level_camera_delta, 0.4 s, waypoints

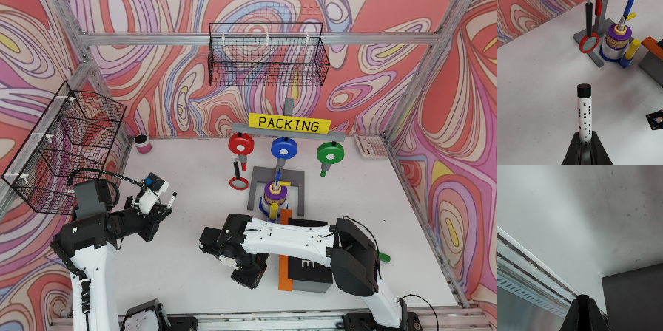R 24 791 230, 22 97 -13, 48 0 88, 10. L -209 615 347, 49 62 61, 78 0 -62, 9. Camera 872, 0 78 63, 100 0 0

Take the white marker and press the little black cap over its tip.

R504498500499500498490 L501499499500500500491
